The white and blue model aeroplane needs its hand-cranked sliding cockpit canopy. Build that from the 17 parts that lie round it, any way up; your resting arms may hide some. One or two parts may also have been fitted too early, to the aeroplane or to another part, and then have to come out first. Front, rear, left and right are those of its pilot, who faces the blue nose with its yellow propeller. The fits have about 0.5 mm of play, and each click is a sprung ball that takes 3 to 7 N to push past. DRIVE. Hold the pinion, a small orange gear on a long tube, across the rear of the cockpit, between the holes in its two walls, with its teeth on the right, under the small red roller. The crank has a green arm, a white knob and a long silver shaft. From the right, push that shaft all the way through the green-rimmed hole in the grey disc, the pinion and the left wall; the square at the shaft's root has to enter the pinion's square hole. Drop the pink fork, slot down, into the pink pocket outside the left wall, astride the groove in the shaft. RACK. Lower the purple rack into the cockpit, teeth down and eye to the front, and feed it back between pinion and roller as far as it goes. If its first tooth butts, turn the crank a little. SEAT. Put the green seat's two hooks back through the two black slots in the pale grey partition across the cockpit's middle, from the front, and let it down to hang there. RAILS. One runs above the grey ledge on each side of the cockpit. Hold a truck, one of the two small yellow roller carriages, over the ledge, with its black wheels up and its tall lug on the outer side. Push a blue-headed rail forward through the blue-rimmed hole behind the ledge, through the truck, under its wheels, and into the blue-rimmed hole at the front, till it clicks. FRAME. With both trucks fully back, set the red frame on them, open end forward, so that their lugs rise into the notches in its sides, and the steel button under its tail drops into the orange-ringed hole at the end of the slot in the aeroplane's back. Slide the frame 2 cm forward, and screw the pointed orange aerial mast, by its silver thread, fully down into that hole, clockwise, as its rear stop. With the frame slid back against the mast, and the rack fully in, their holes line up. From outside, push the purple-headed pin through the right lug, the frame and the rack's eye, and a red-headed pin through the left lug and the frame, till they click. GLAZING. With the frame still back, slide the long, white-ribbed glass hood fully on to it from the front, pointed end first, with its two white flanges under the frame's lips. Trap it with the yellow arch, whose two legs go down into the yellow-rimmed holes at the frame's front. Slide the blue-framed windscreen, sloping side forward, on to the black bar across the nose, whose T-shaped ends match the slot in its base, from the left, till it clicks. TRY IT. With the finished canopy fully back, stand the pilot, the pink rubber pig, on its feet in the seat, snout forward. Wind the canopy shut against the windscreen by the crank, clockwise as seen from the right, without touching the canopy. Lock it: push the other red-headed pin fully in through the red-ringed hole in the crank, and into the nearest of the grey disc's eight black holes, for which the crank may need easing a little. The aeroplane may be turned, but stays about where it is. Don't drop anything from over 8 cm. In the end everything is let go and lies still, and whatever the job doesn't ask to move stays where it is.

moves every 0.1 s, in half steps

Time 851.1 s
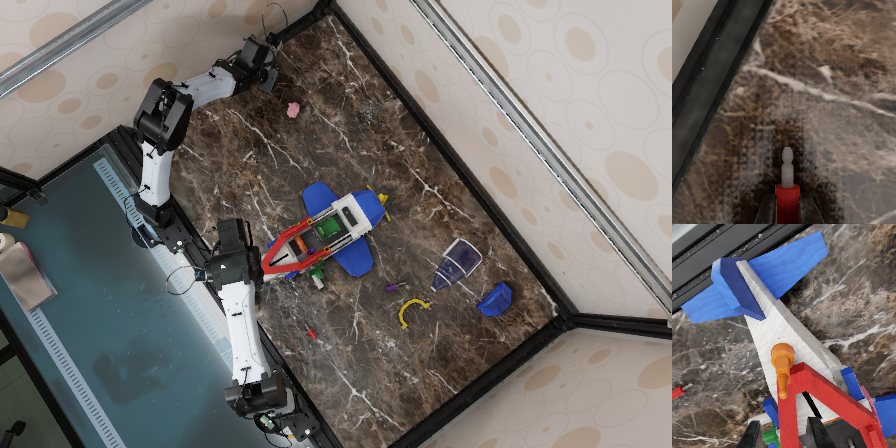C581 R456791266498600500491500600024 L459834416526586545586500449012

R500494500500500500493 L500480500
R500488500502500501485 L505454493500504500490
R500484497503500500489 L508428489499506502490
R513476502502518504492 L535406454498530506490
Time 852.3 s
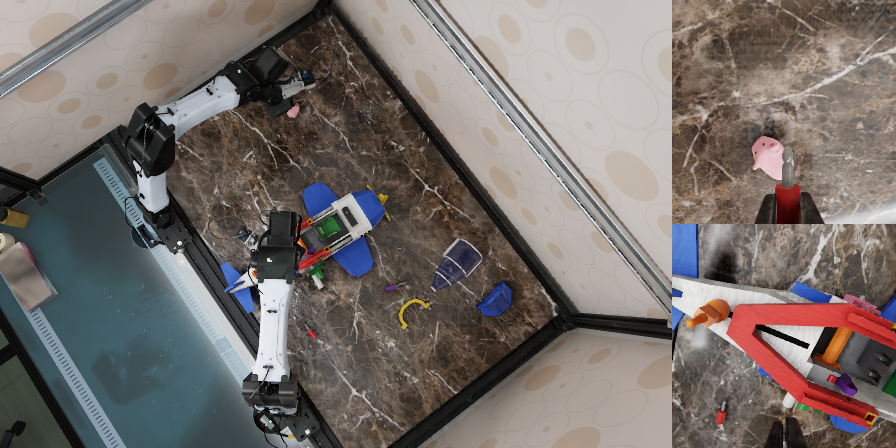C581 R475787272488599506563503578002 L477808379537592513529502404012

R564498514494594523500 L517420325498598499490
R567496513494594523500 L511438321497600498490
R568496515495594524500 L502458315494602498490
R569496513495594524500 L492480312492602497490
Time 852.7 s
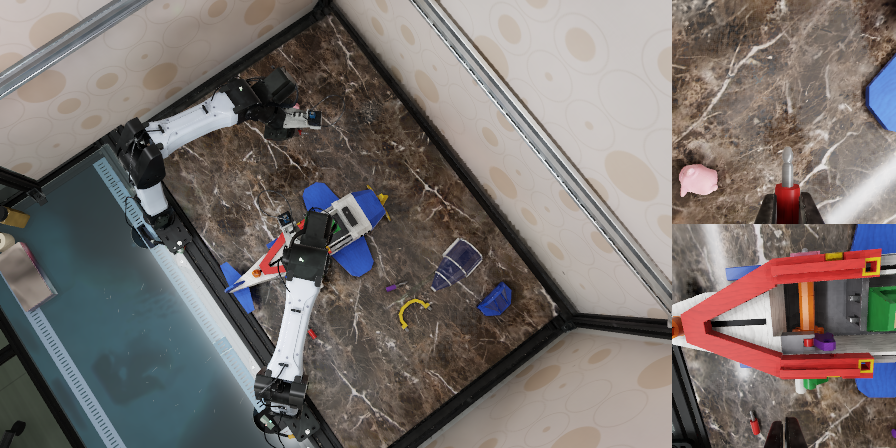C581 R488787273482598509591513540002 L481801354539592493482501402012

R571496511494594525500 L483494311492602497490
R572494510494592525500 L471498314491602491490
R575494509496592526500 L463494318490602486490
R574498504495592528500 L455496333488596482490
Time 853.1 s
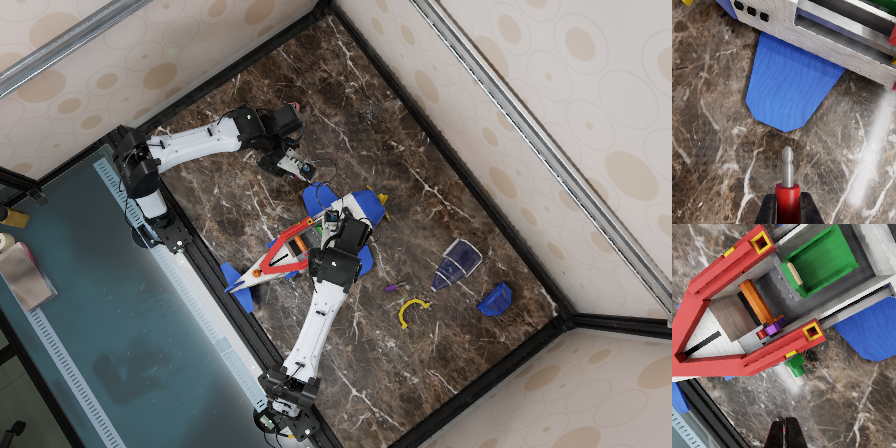C581 R500787273477596515597524494002 L479805328531591472437498422012

R574504499495592528500 L453498343488590479490
R570538501493586527500 L468504386488564482490
R566570503489580526500 L488508425490540486490
R541618505485556521500 L500504458494520488490
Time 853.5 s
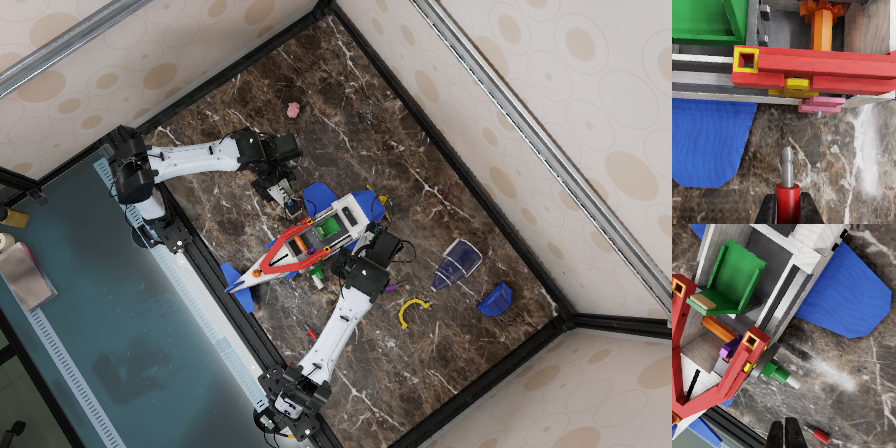C581 R512793271473594520581533452002 L474808312524588460417498445012

R521644508486532517500 L505502472495510489490
R508656513487516511500 L504502478496506492490
R507654517493508507500 L502500477495506494490
R508626520 L501494478493506495490
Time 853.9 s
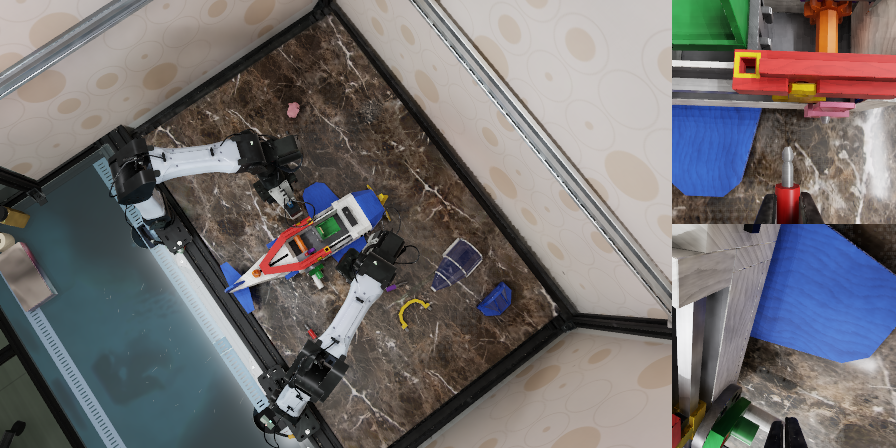C581 R513817270467594512573533440002 L476810311526588460416501446012

R509600519504502498500 L498492479494506498490
R507564517507500497500 L495492479494504498490
R508546516508500496500 L495492479494504498490
R503534510 L495492479494504498490
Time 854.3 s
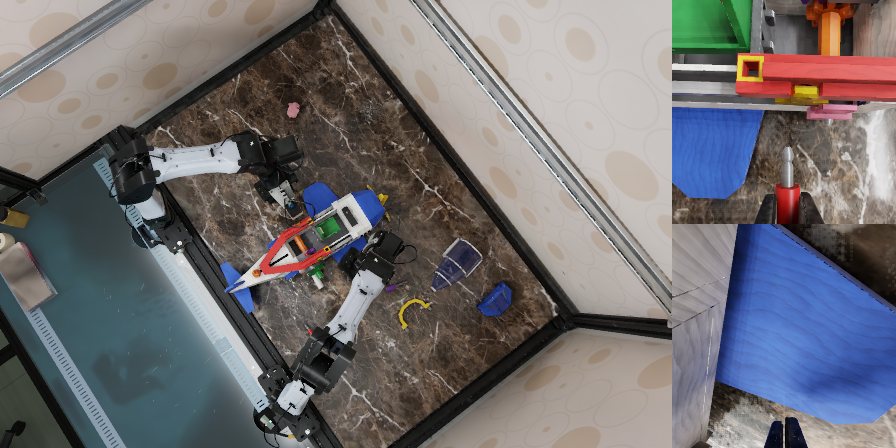C581 R514827272468594514573533440002 L476810311527588460416501446012

R499530502 L492494480493504500490
R497522500 L491494479493504500490
R498516499 L493492483494504501490
R497512498 L493492485
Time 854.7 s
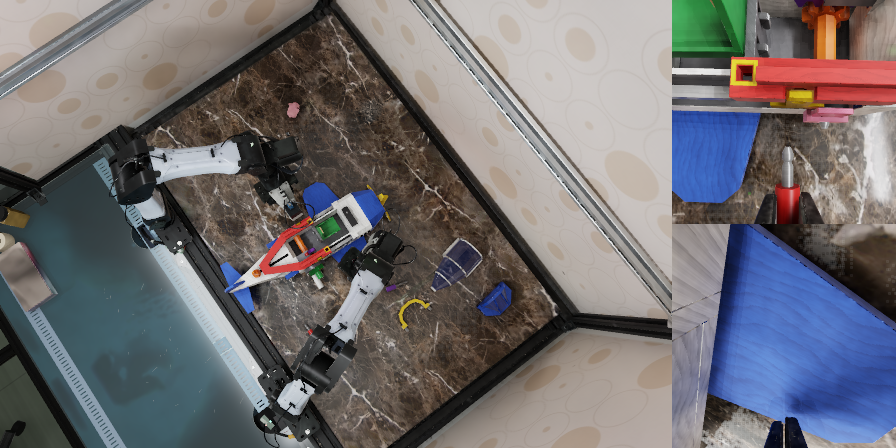C581 R515829273469594515573533441002 L476810310527587459416501446012

R495512497 L495490487
R496512495 L495490487
R495512494 L495490487
R495512494 L497490488
R495512494 L497490488
R495512494 L497490488
R495512494 L497490488
R495512494 L497490488
R495510494 L498490489
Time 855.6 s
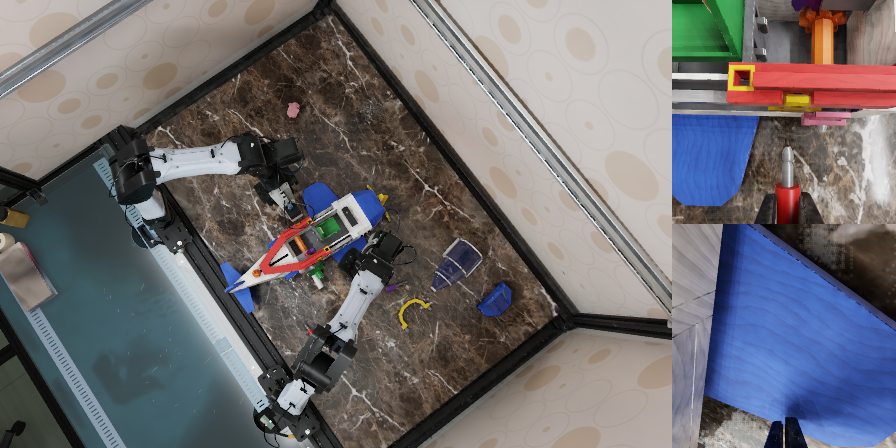C581 R514830272469594515573533441002 L476810310527587458415500447012

R497506498 L496492492
L496492495
L497494498
L497494498
L497494498
L497494498
L497494498
L497494498
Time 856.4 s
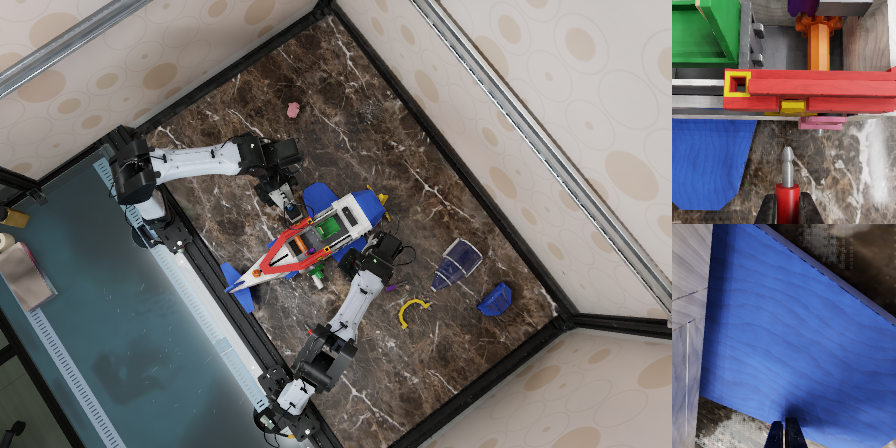C581 R514831272468594514573534440002 L476810309526587457415500447012

L497494500
L498494499
L500494500
L500496500
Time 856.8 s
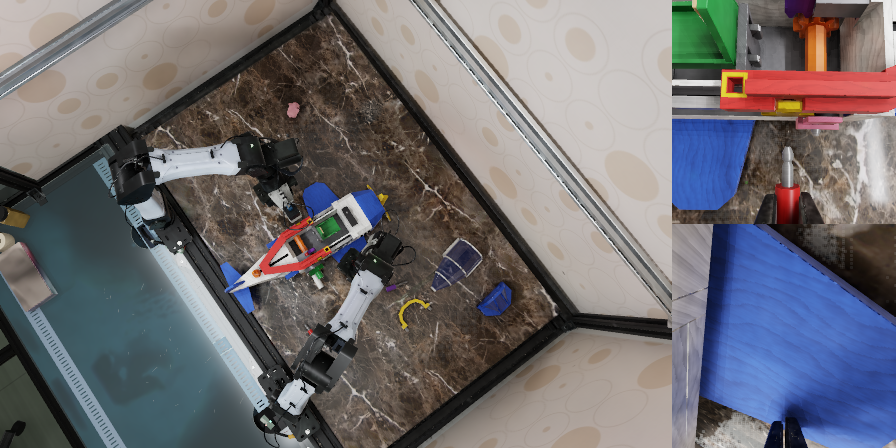C581 R514831272468594514573534440002 L475809309526587457415500447012

hold
hold
hold
R499502502
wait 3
R494512501
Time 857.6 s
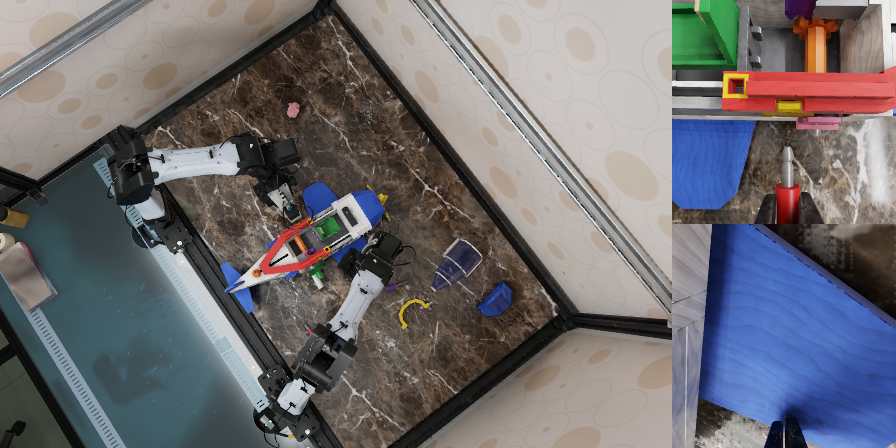C581 R514831272469594515573534441002 L475809309527586457415500447012

R493516503
R492518501
R490516503
R489522502
R486526502
R485532504
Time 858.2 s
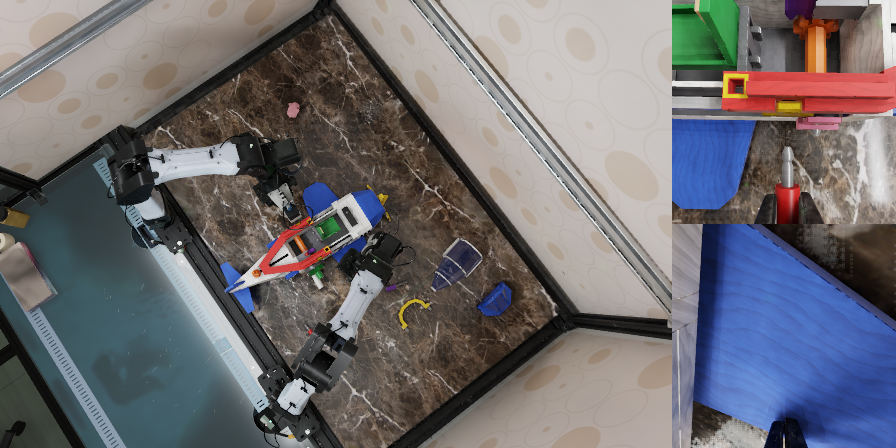C581 R514832272469594515573534440002 L475809309527586457415500447012

R485536504
R485534504
R483538503
R482540504
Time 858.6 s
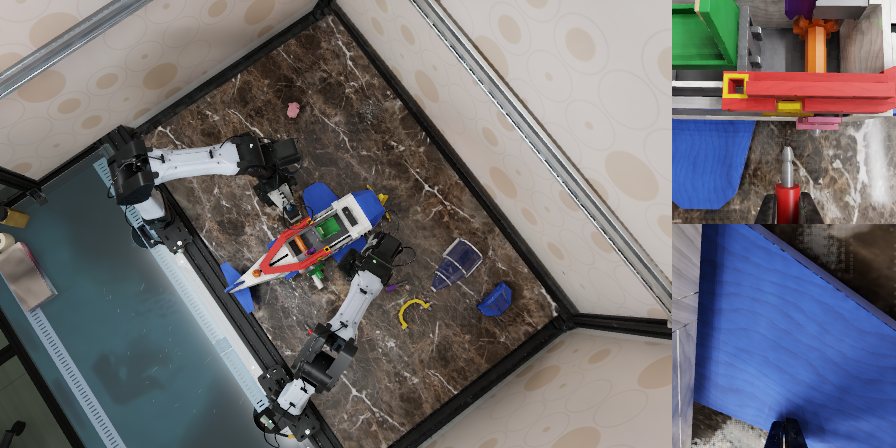C581 R514832272469594515573534440002 L475809309527586457415500447012

R482542504
R482544504
R479546505
R479548505
R479550505
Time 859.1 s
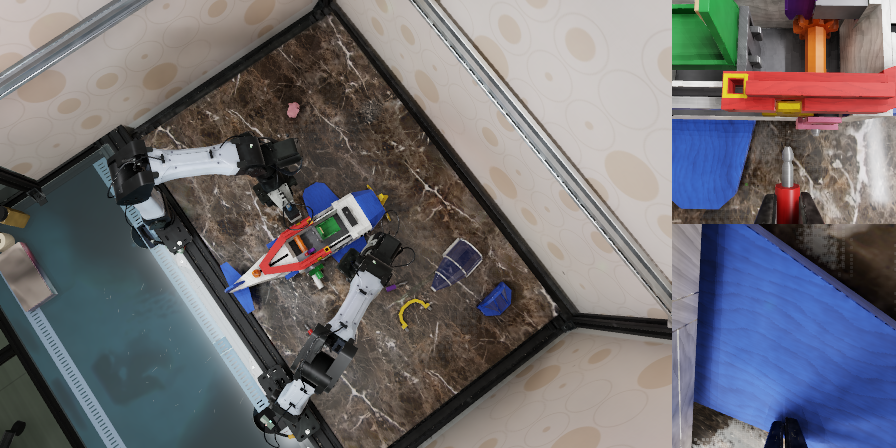C581 R514832272469594516572534440002 L475809309527586457415500447012

R479552505
R478554506
R478554506
R478556506
R478556506 L508500503
R477558505 L512502504
R477558505 L514502505
R477558505 L514500500
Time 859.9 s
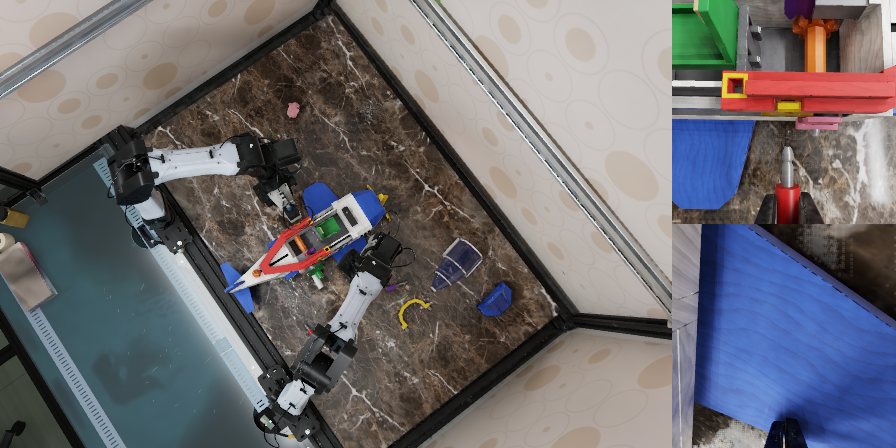C581 R514832272469594516572534440002 L475809309527586457415500447012

R475560507496496502500 L517502497
R475560507496496502500 L520502492
R475560507496496502500 L524502490
R475562507496494502500 L524502490
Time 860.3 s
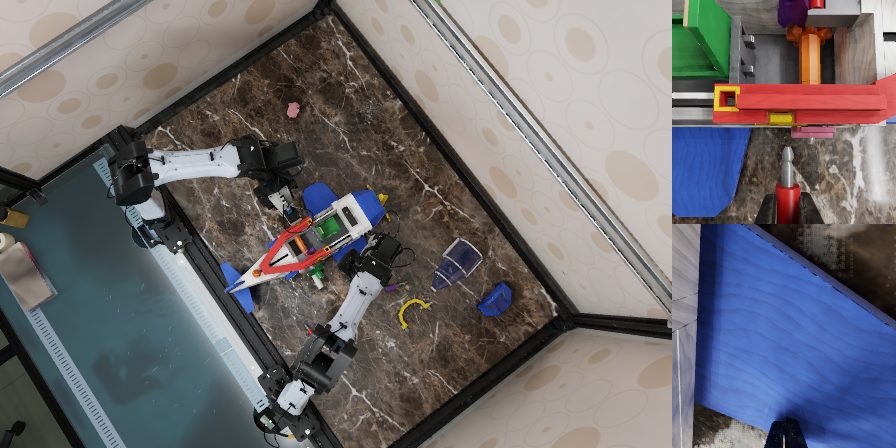C581 R514832272469594516572534439002 L476809306526586457414500448012

R475562507496494502500 L523504495
R475564507496494502500 L522506496499498502490
R475564507496496502500 L514506500
R475566507496496502500 L507504500
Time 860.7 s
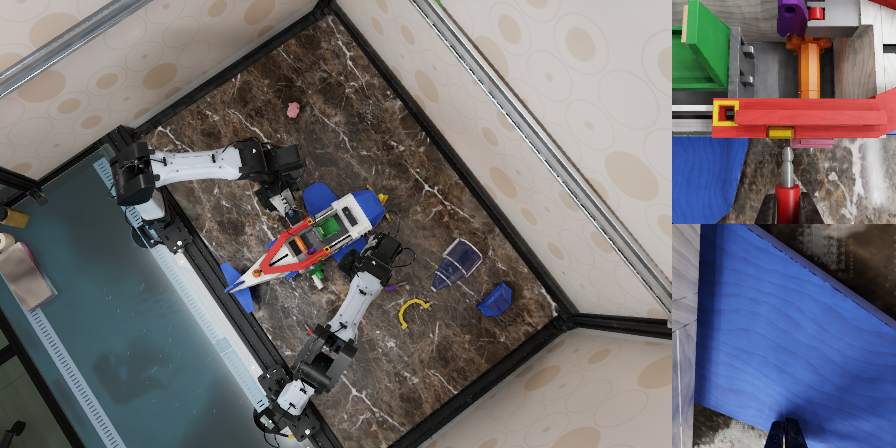C581 R514832272469594516572534439002 L476809305525586456414499448012

R474566509496494502500 L506502502
R474566509496494502500 L506502502
R474566509496494502500 L506502502
R474568509496494502500 L506502502
R474568509496494502500 L506502502
R474568509496494502500 L506502502
R474568509496496502500 L506502502
R474568509496494502500 L506502502
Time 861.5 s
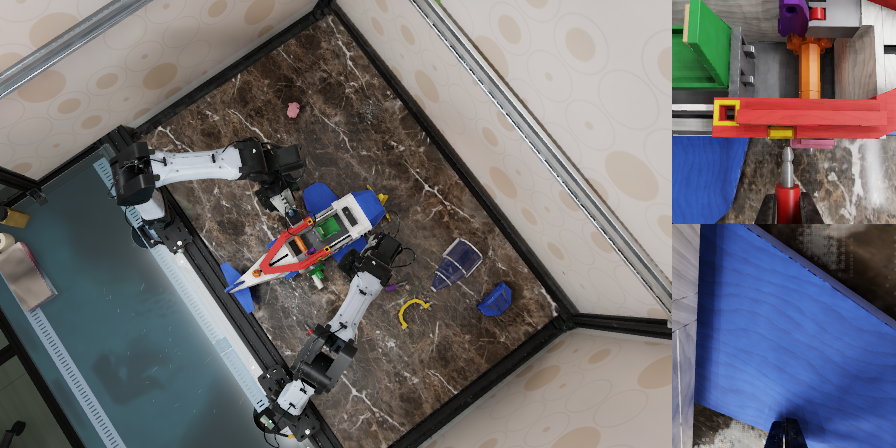C581 R514832272469594516572534439002 L476809305525586456415499448012

R473568507496494502500 L506502502
R473570507496494502500 L504502501
R473570507496494502500 L504500501
R474568509496494502500
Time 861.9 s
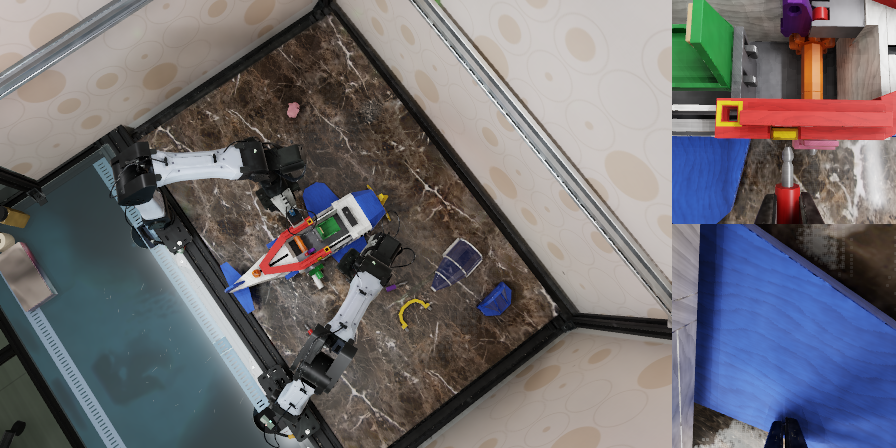C581 R514832272469594516572534439002 L477809305525586456415499448012

R474568509496494502500
R473568507496494502500
R474568509496494502500
R473568507496494502500 L505500496
R474568509496494502500 L507500493501500498490
R474568509496494502500 L508500489
R474568509496494502500 L508500489
R474568509496494502500 L508500489
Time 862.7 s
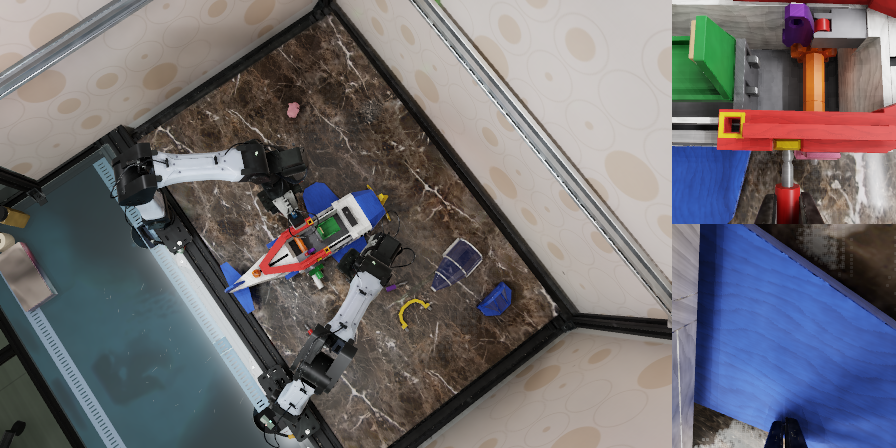C581 R514832272469594516572534439002 L478809304526586456415499448012

R474568509496494502500 L508500489
R474568509496494502500 L507500490
R474568509496494502500 L503498495
R474568509496494502500
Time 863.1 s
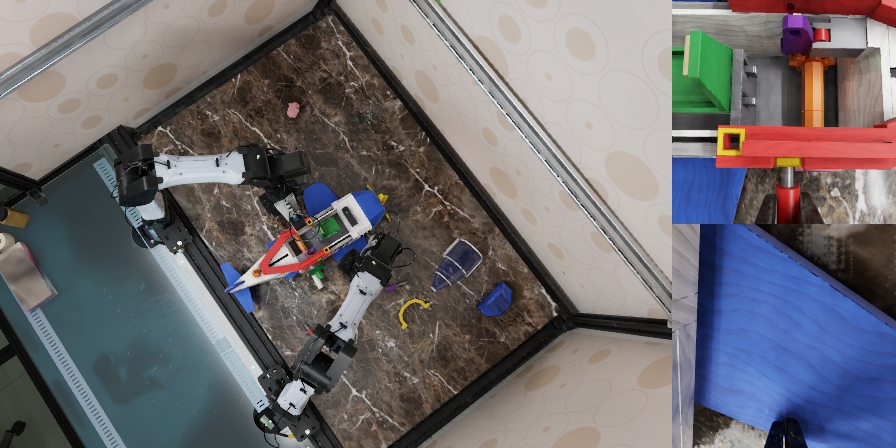C581 R514832272469594516572534439002 L479809302526586456415499448012

R474568509496494502500
R474568509496494502500
R474568509496494502500
R474568509496494502500
R474568509496494502500
R474568509496494502500
R474568509496494502500
R473568507496494502500
R474568509496494502500
R474568509496494502500 L500498500
R474568509496494502500 L497498498
R474568509496494502500 L493498495
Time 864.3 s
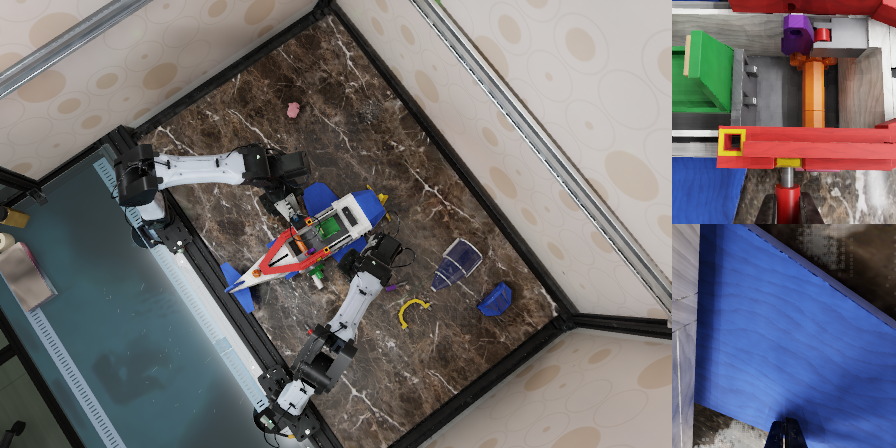C581 R514832272469594516572534439002 L479810302526586457415499448012

R473568507496494502500 L492498494
R473568507496494502500 L491498496
R473568507496494502500 L491498496
R474568509496494502500 L490498497
R474568509496494502500 L490498497
R474568509496494502500 L490498497
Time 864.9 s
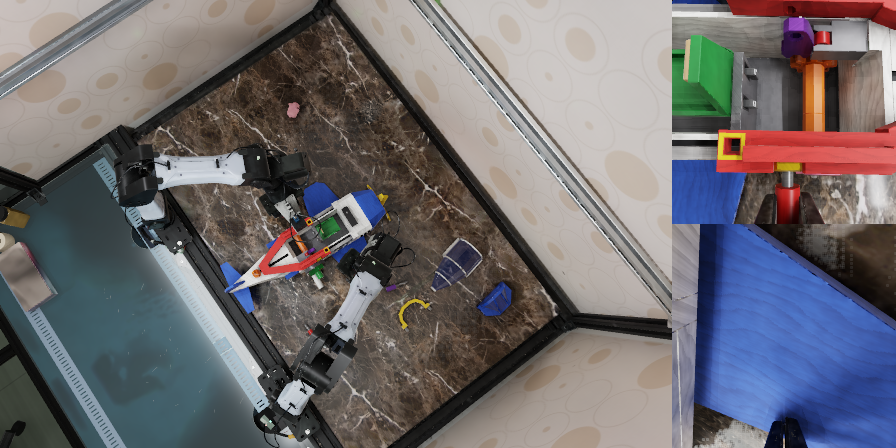C581 R514832272469594516572534439002 L479810302526586457415499448012

R474568509496494502500 L490498497
R473568507496494502500 L490498497
R474568509496494502500 L490498497
R474568509496494502500 L492500497
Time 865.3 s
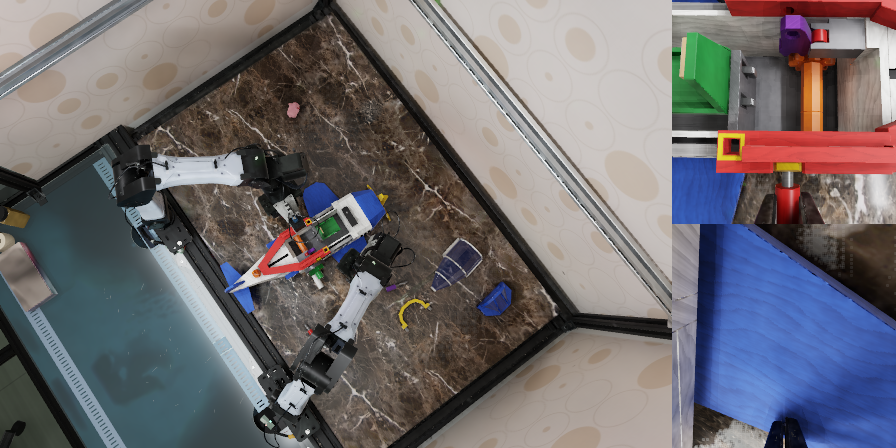C581 R514832272469594516572534439002 L479809302526587457415500447012

R474568509496494502500 L495500497
R474568509496494502500 L497500498
R474568509496494502500
R474568509496494502500
R474568509496494502500
R473568507496494502500
R474568509496494502500
R474568509496494502500
R473568507496494502500
R474568509496494502500
R474568509496494502500 L502496494497500500490
R474568509496494502500 L504492491496502499490
R473568507496494502500 L508490486492502497490
R474568509496494502500 L510486483491504496490
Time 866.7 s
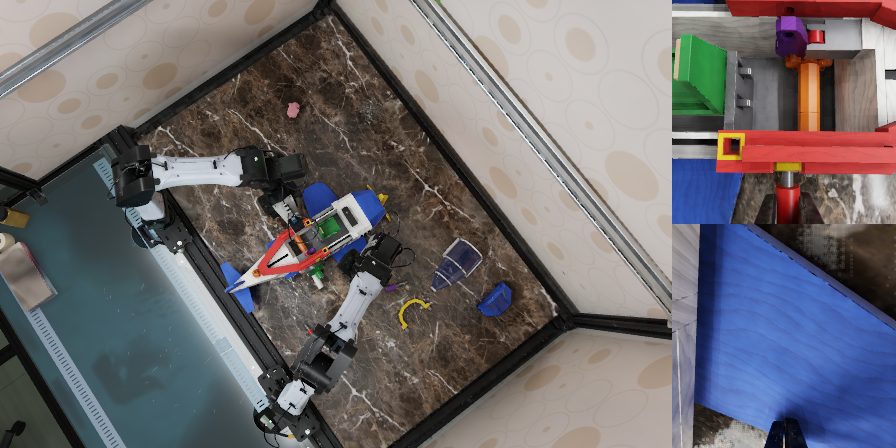C581 R514832272469594516572534439002 L478809301526587457415500448012

R474568509496494502500 L512486484492504494490
R474568509496494502500 L514484480490504493490
R474568509496494502500 L519480477489504492490
R474568509496494502500 L521478474487506491490
R473568507496494502500 L523478472487506491490
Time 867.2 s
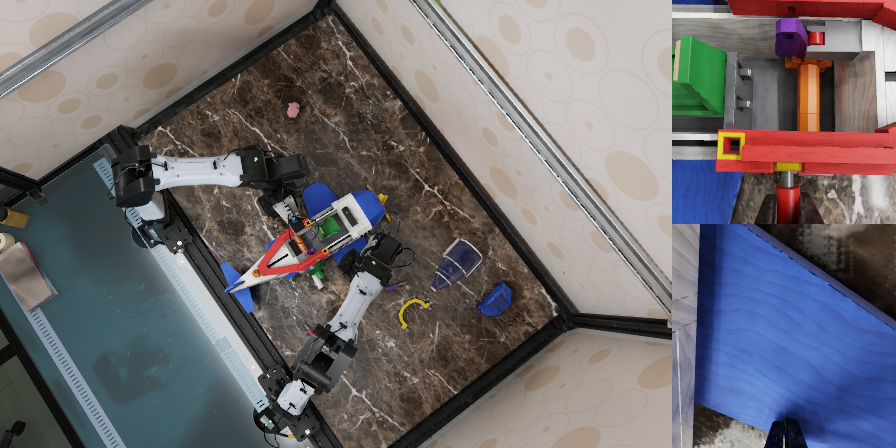C581 R514832272469594516572534439002 L478809301526586457415500447012

R473568507496494502500 L525476469485506490490
R473568507496494502500 L527476465485508490490
R473570507496494502500 L530476462485508487490
R473568507496494502500 L532472459483510486490
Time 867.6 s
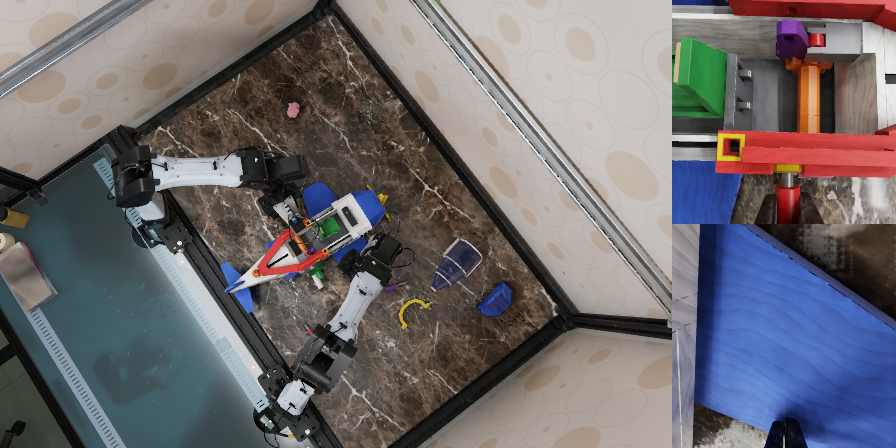C581 R514832272469594516572534439002 L479809301526587457415500447012

R473568507496494502500 L533470454482510484490
R474568509496494502500 L534468453480512483490
R473568507496494502500 L537464448478512482490
R473568507496494502500 L540462445477514481490
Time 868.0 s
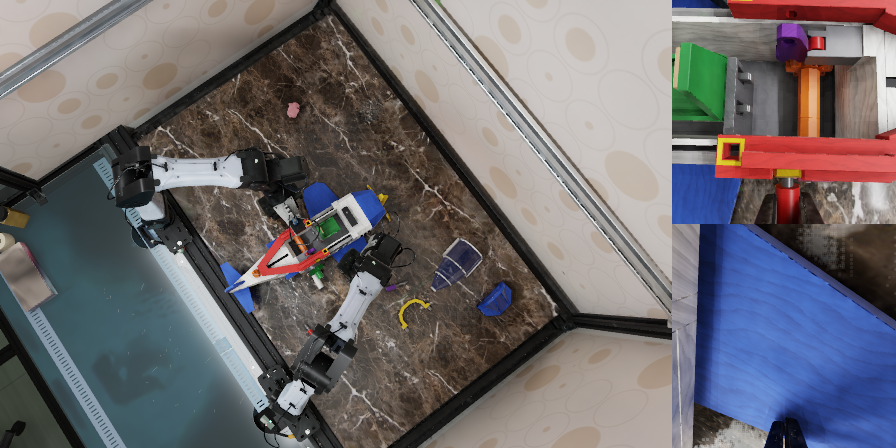C581 R514832272469594516572534439002 L479809300526587457415500447012

R474568509496494502500 L540460445477514481490
R474568509496494502500 L540458445475514480490
R474568509496494502500 L539454442474514479490
R474568509496494502500 L541450439472516477490
R474568509496494502500 L541450439472516477490
R474568509496494502500 L541450439472516477490
R474568509496494502500 L541450439472516477490
R474568509496494502500 L539454442474516479490
R473568507496494502500 L536458447477514481490
R474568509496494502500 L533462450478514482490
R474568509496494502500 L528466454480512483490
R474568509496494502500 L526468457482512484490
R474568509496494502500 L524472460482510487490
R474568509496494502500 L520476465485510490490
R473568507496494502500 L518478468487508491490
R473568507496494502500 L517480470487508491490
R474568509496494502500 L513484475490506493490
R474568509496494502500 L511486478491506496490
R474568509496494502500 L507490483492504497490
R474568509496494502500 L505494486494502498490
R474568509496494502500 L503496492497502500490
R474568509496494502500 L501500496499500502490
R474568509496494502500 L500500497
R474568509496494502500
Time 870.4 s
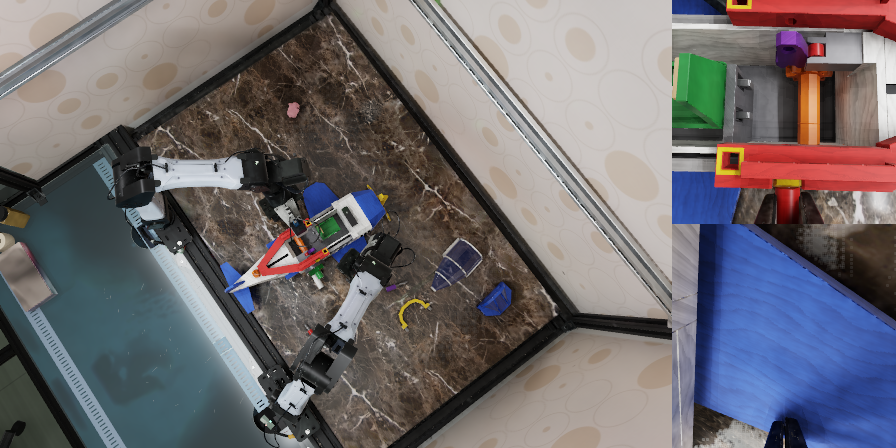C581 R514832272469594516572534439002 L479809299527586457415500447012

R473568507496494502500
R474568509496494502500
R473568507496494502500
R474568509496494502500
R474568509496494502500
R474568509496494502500
R474568509496494502500
R474568509496494502500
R473568507496494502500
R473568507496494502500
R474568509496494502500 L501500498499502502514
R474568509496494502500 L501500498499502502510
R474568509496494502500 L501500498500502500508
R474568509496494502500 L502504504
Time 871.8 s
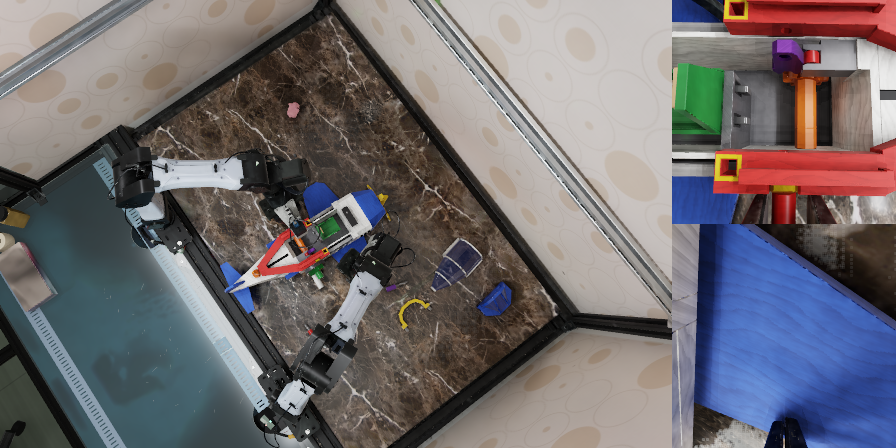C581 R514832272469594516572534439002 L479809299526586457415500448022

R473568507496494502500 L502504504
R474568509496494502500 L501504506
R474568509496494502500 L501504506
R474568509496494502500 L501504506
R473568507496494502500 L502504504
R473568507496494502500 L502504504
R473568507496494502500 L502504504
R474568509496494502500 L502504504
R474568509496494502500 L501504506
R473568507496494502500 L502504504
R474568509496494502500 L500504503
R474568509496494502500 L502504504
R474568509496494502500 L500504503
R473568507496494502500 L499504504
R474568509496494502500 L499504504
R473568507496494502500 L499504504
R473568507496494502500 L500504503
R473568507496494502500 L500504503
R473568507496494502500 L500504503
R473568507496494502500 L499504504
R474568509496494502500 L499504504
R473568507496494502500 L500504503
R474568509496494502500 L500504503
R474568509496494502500 L500504503
R474568509496494502500 L500504503
R474568509496494502500 L500504503
R474568509496494502500 L500504503
R473568507496494502500 L500504503
R474568509496494502500 L497496508
R474568509496494502500 L495488511
R474568509496494502500 L490470520
R474568509496494502500 L485456524
R474568509496494502500 L481448530
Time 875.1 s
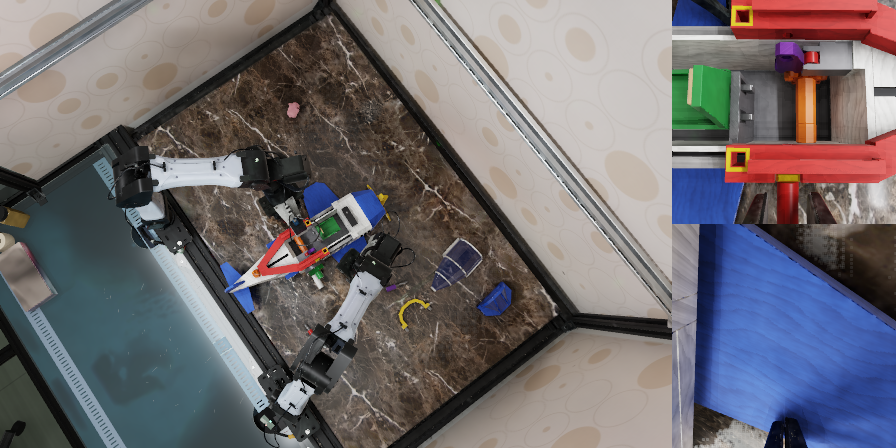C581 R514832272469594516572534439002 L479806300525587457414499448022

R474568509496494502500 L475444531
R474568509496494502500 L474448523
R474568509496494502500 L477452515
R474568509496494502500 L480466508
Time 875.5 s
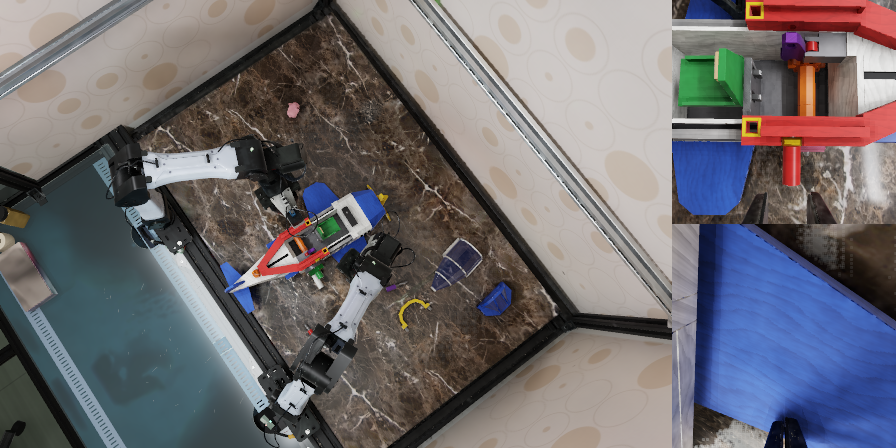C581 R514832272469594516572534439002 L478800304525587457415499448022

R474568509496494502500 L485476504
R473568507496494502500 L489482502
R473568507496494502500 L492482504
R474568509496494502500 L495480504
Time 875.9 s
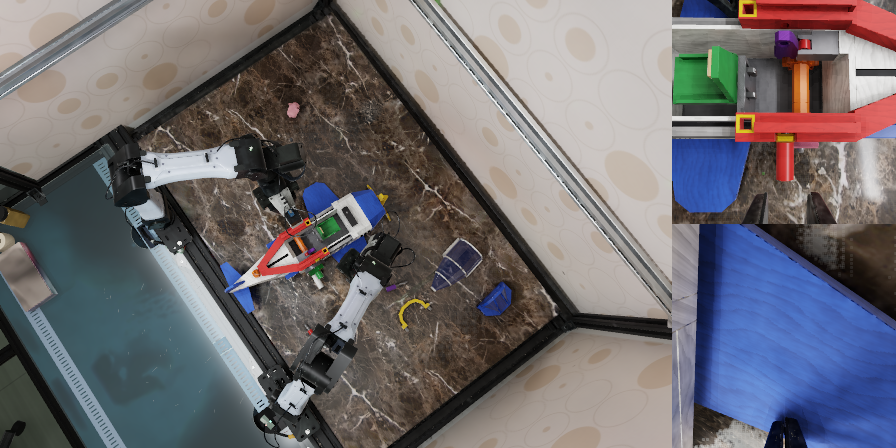C581 R514832272469594516572534439002 L476800304523587457414498449022

R474568509496494502500 L495480504
R474568509496494502500 L495480504
R474568509496494502500 L495480504
R474568509496494502500 L495480504
R474568509496494502500 L495480504
R474568509496494502500 L496484502
R474568509496494502500 L497490500
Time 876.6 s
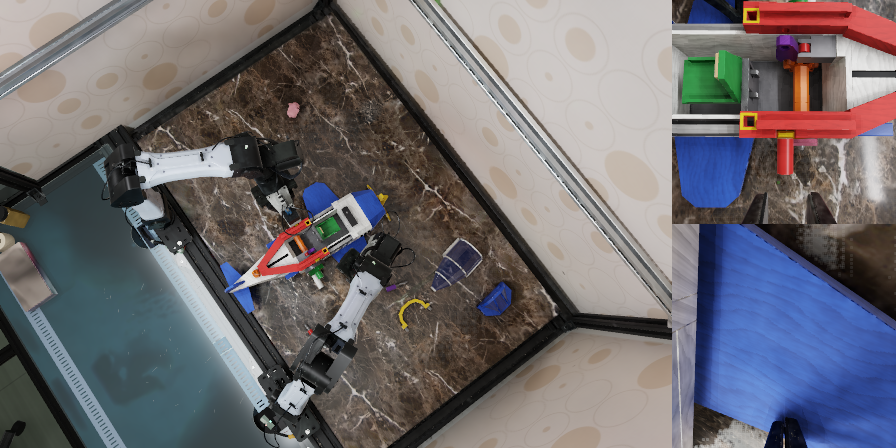C581 R514832272469594516572534439002 L476797304526586457414500448022

R474568509496494502500
R473568507496494502500 L497504500
R474568509496494502500 L499504502
R474568509496494502500
R473568507496494502500 L500504500
R474568509496494502500
R474568509496494502500 L500504500
R474568509496494502500 L500504500
R474568509496494502500
R474568509496494502500
R474568509496494502500 L500504500
R473568507496494502500
R474568509496494502500
R479550505496494502500
R486532502496494502500
R494494498496496502500
R503456495
R503412495
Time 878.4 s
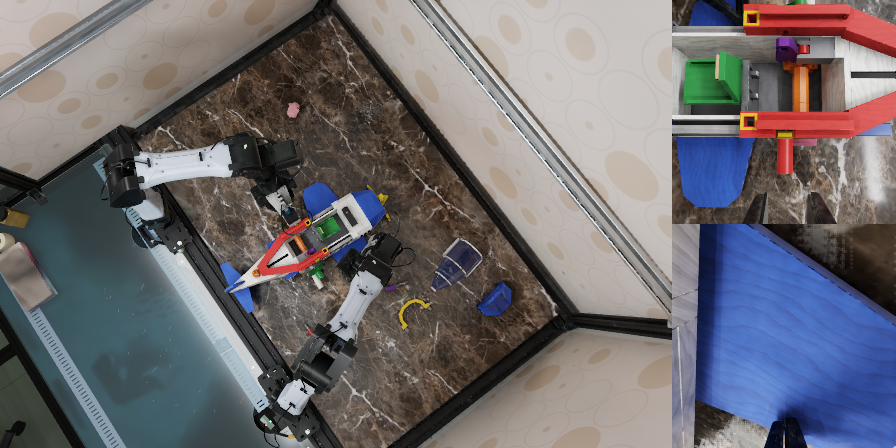C581 R514830272468594515572534439002 L476797304526586457414500448022

R503372500
R502390497
R498416489
R494446484
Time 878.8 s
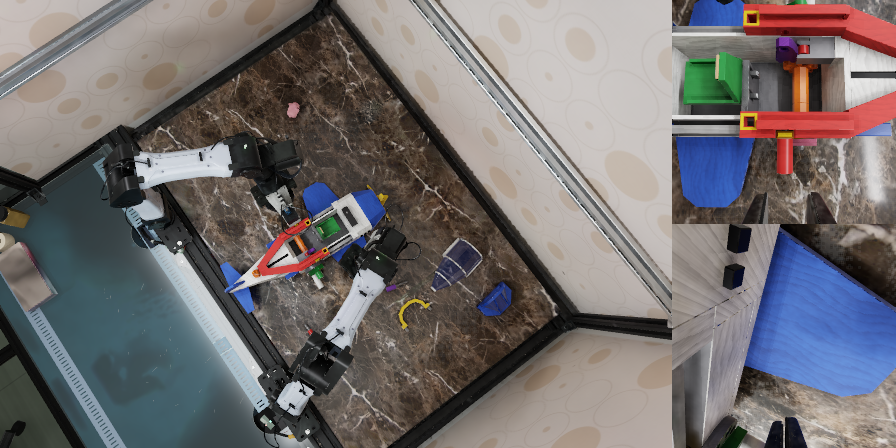C581 R515819273468594514572534439002 L476797304526586457414500448022

R497462488
R501462496505498496500
R504464501506498495500
R505466503506498495500
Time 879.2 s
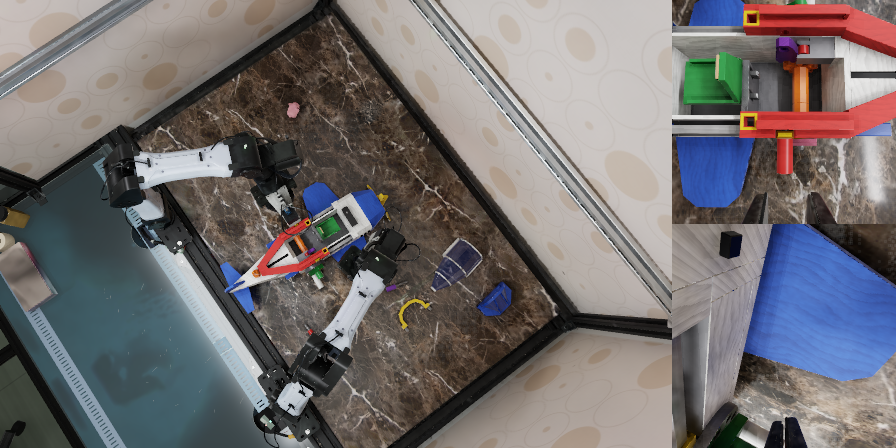C581 R514818272466593512572533439002 L476797304526586457414500448022

R507470505506500495500
R507472505506500495500
R507474505506500495500
R507474505506500495500
R507474505506500495500
R507474505506500495500
R507474505506500495500
R507476505506500495500
